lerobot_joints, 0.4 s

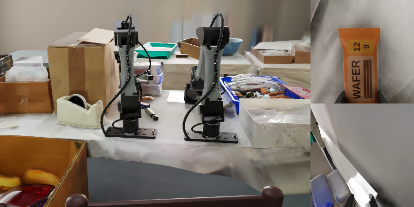R joints 11 97 25 37 -8 100, 368 -60 20, 76 29 -58, -62 5 -78, 18. L joints 14 113 73 -46 20 75, 368 187 16, 15 -32 -93, -88 -47 2, 37. Camera -990 -52 517, 93 10 -36, 11 -99 0
{"right_j1.pos": 11.1, "right_j2.pos": 97.4, "right_j3.pos": 24.7, "right_j4.pos": 36.6, "right_j5.pos": -8.1, "right_j6.pos": 99.6, "right_grip.pos": 20, "left_j1.pos": 14.2, "left_j2.pos": 113.1, "left_j3.pos": 72.9, "left_j4.pos": -46.1, "left_j5.pos": 20.4, "left_j6.pos": 75.3, "left_grip.pos": 40}

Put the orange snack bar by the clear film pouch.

{"right_j1.pos": 10.8, "right_j2.pos": 97.2, "right_j3.pos": 25.8, "right_j4.pos": 34.7, "right_j5.pos": -8.4, "right_j6.pos": 99.4, "right_grip.pos": 19, "left_j1.pos": 6.0, "left_j2.pos": 94.2, "left_j3.pos": 57.7, "left_j4.pos": -38.9, "left_j5.pos": 16.2, "left_j6.pos": 45.3, "left_grip.pos": 35}
